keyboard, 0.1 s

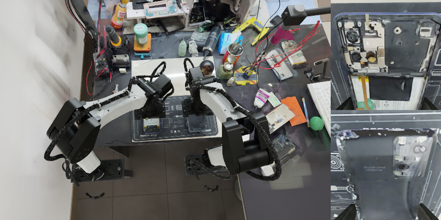R 122 815 258, 1 100 -4, 100 0 8, 72. L -66 813 249, 0 100 -1, 100 0 7, 75. Camera 864, -1 95 32, 100 1 0

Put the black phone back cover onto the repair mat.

R> x16 L> x18
